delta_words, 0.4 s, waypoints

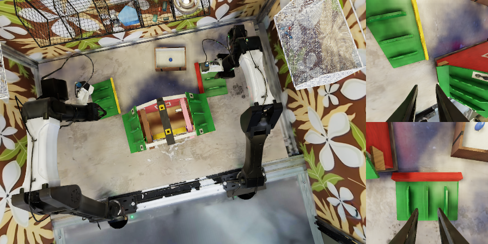R 148 802 287, -37 93 -7, -17 0 98, 34. L -336 728 95, 32 94 10, 95 -32 4, 34. Camera 867, 0 100 8, 100 0 0

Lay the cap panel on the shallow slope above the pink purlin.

R left 1 up 5 tipaway 0 open 1 L left 17 down 11 away 16 tipaway 6 cw 22 tipleft 6 open 1
